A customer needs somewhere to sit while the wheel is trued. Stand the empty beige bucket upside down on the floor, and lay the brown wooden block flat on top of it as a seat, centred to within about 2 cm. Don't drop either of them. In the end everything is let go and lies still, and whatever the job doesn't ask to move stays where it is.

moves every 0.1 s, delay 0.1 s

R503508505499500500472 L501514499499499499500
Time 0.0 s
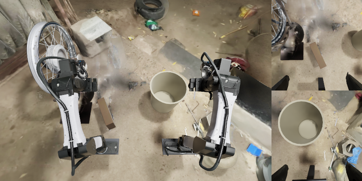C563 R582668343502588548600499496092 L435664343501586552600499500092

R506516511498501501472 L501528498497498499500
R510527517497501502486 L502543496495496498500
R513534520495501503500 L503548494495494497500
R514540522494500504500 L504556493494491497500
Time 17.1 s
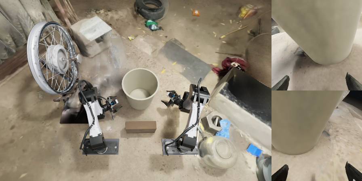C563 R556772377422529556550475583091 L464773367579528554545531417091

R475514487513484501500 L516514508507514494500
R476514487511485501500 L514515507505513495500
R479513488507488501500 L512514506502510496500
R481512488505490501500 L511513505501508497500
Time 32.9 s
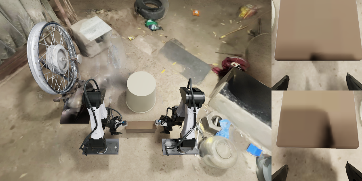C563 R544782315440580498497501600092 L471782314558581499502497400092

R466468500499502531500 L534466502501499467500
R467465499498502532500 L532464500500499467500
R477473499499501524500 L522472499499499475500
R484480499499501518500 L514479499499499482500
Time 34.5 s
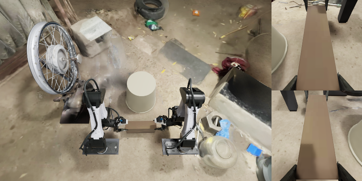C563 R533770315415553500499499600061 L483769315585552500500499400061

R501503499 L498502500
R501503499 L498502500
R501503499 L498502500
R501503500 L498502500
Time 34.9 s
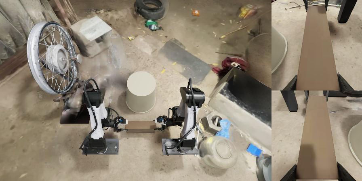C563 R533770315414552500499499600061 L483769315586552500500500400061

R501503500 L498502500
R501503500 L498502500
R500487499497501499490 L499486499497498500490
R498470498496501501490 L500470499496498499490
R499453499 L501453499
R499442506506501501490 L501442505506498499490
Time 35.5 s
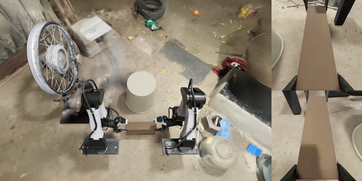C563 R532765312414551495499507600061 L482765312585552496500491400061

R500433513517501501490 L502434514517499498490
R500428515525501501490 L502429516524499498490
R500423518532501501490 L502423520532500498490
R501421520536501502490 L502420523536500498490
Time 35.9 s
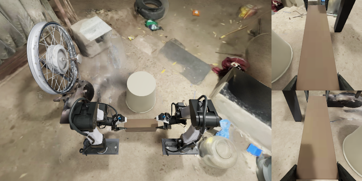C563 R532744313414552502499495600061 L482744313585553503501504400061

R501419524540501502490 L502417527541500498490
R502416528544501502490 L503413531544501499490
R502408536548501501490 L503405539549501499490
R503399543551501501490 L503395545553501499490
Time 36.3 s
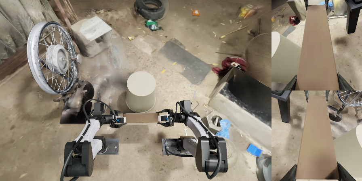C563 R532722317415548520499460592061 L482722317585549521501539408061

R503396549553501501490 L503391551554501499490
R504395552553501501490 L503389553554501499490
R505409557550501500490 L503401558552501500490
R505423560548501500490 L504413560550502500490
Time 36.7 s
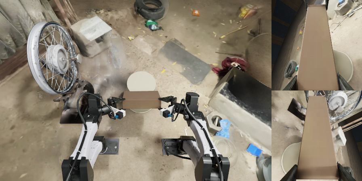C563 R533697333414532541499420561061 L483697333584532543501579439061

R505456558540501500490 L503447558542501500490
R505480554535501500490 L503473553536501500490
R505490550531501499490 L503484549532502499490
R505496546528502499490 L503489546529502499490
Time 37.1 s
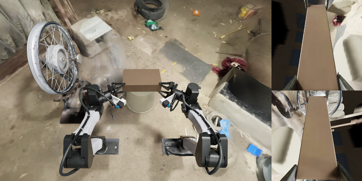C563 R533688355414512550500403522061 L483688354584513552500597477061

R504500542525502499490 L503496541525501499490
R504500541524502500490 L502497539524501500490
R504502537521502500490 L502499536521501500490
R503502535520502500490 L502500534520501500490
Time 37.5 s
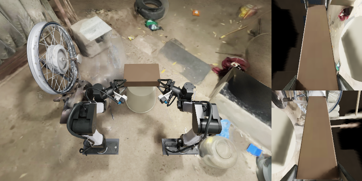C563 R534700368414503551500400506061 L483700367585504553500600493061

R503502529516501499490 L501500527516501499490
R502502525513501499490 L501501524513501499490
R502500517511501499490 L501499517511501499490
R502497513511501500490 L501496512511501499490
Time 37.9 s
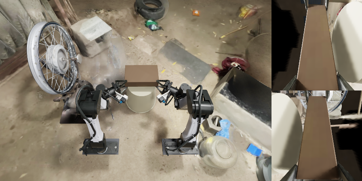C563 R534714374414503551500400505061 L484713373585504553500600494061

R502493510511501500490 L501492509511501499490
R502491510509501500490 L501490508510501499490
R502488509507502500490 L501488507507500499490
R502488507504502500490 L501488506504500499490
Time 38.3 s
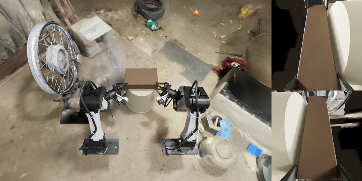C563 R534721374414504551500400507061 L484721373585505553500600491061

R502493502500502500490 L501493500500500499490
R502499496497501501490 L501499495497500499490
R502498496497501501490 L501498495497500499490
R501498496 L501497495
R502498496 L501497495
R502497496 L501497495
R502498496 L501497495
R502498496 L501497495
R502498497 L501498497
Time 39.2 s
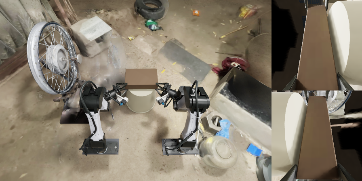C563 R534721373414504551500400508061 L484721373585505553500600491061

R502498498 L501498499
R501498499
R501498500
hold
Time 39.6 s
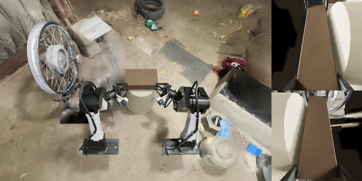C563 R534721373414504551500400508061 L484721372585506553500600490061

hold
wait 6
R502500500499501501514 L499500500499500499514
R503500499 L497501499
R504501498499501501505 L497502498500500500505
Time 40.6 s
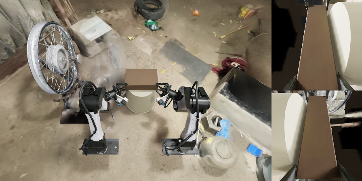C563 R534722372415505552501401511067 L484722372585506553501599486068

R502497501503499500494 L497498498507501502493
R501497501504499499505 L496497498510501504505
R501498501505499499508 L495497498511501504508
R502499501505499499516 L494498499511501504515
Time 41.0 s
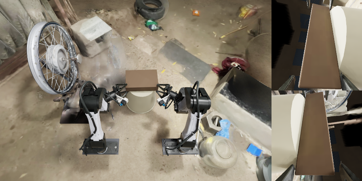C563 R536723371416506554502401514072 L483723371585507553504598479074

R501500502505498499513 L493502499510501505512
R504502502504498499511 L490505499509501505510
R507504501504497499506 L487506499509501505505
R513504501504497499500 L481506499509501505500
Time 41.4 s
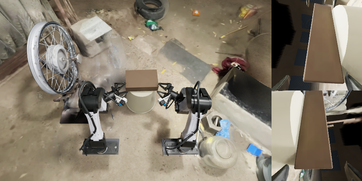C563 R538723371417506555502401513090 L481722371585506553505598481090

R517503500504496499500 L476505499509501505500
R520499500505495499500 L474502499510502505500
R520498500505495498500 L474500498510503506500
R516494501506494498500 L479498498510503506500
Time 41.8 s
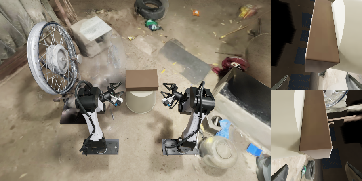C563 R546724371418506557504401516091 L473723371584506554507598479091

R513488503508494497500 L482492500512503507500
R507483504510494497500 L488487501514503507500
R504479505512494496500 L491482503517503507500
R500481506511494497500 L495483504517503507500
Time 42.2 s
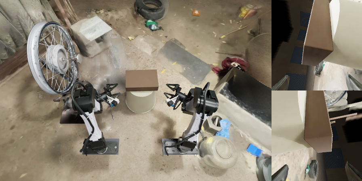C563 R551725370417507556505402520091 L468724369584508554508596475091

R499484506511495497500 L496487504516502507500
R498487506510496497500 L497487505516502507500
R498488506510496497500 L496488506516501507500
R498488506510496497500 L496488506516501507500
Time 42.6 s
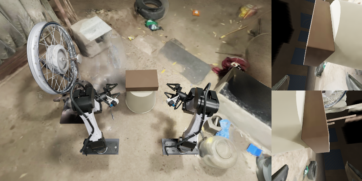C563 R552724370417507555504402518091 L468723369585507552507597475091

R498488506510496497500 L496488506516501508500
R498491505507497497500 L497490505514501507500
R498495502505498498500 L498494503511501506500
R498497501503499499500 L499499501507500504500
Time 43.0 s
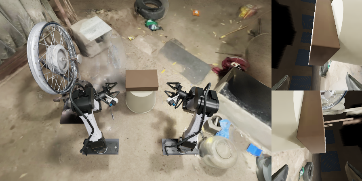C563 R552721371416505553502401512091 L467721370585505552504599484091

R498498501 L500500500504500503500
hold
hold
hold
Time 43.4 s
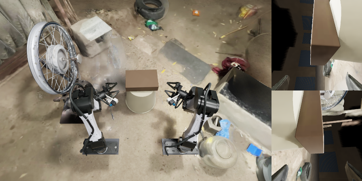C563 R552721372415504553501400510091 L467720370585505552501599489091

hold
hold
hold
hold
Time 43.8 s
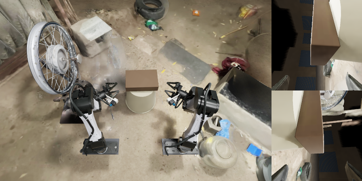C563 R552721372415504553501400510091 L467720370585505552500599489091

hold
hold
hold
hold
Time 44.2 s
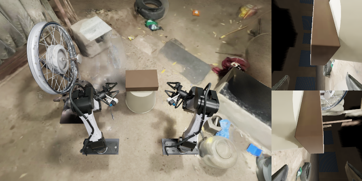C563 R552720372415504553501400510091 L467720370585505552500599489091

hold
hold
hold
hold
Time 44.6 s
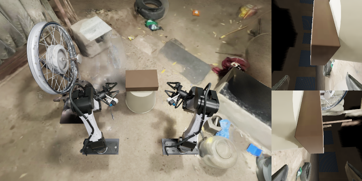C563 R552720372415504553501400510091 L467720370585505552500599489091

done
